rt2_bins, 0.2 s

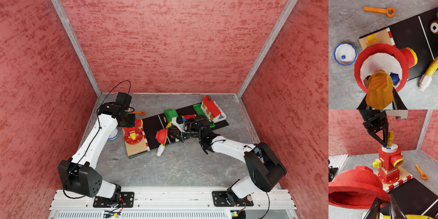R 290 29 201, 18 97 -18, 98 -18 0, 13. L 330 244 212, 40 0 -91, 0 -100 0, 25. Camera -119 58 886, 63 -1 -78, -1 -100 1

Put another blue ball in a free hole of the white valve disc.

0 128 128 128 128 128 128 255 128 128 128 128 128 128 174
